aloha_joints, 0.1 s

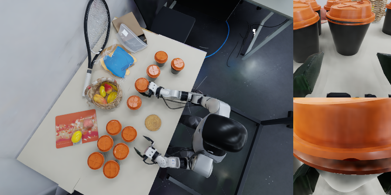R joints -35 -21 13 17 29 9 -10, 433 -151 51, 98 7 -21, 8 -100 1, 68. L joints 1 0 21 -24 2 18 -34, 299 171 47, 96 -23 -18, -23 -97 0, 81. Camera 277 126 955, 11 -24 -96, -91 -41 0
[0.019, -0.005, 0.372, -0.420, 0.034, 0.306, -0.588, 0.99, -0.609, -0.373, 0.220, 0.302, 0.500, 0.164, -0.170, 0.84]

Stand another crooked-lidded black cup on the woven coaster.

[0.020, -0.005, 0.372, -0.420, 0.034, 0.304, -0.588, 1.00, -0.614, -0.371, 0.219, 0.303, 0.502, 0.162, -0.172, 0.73]
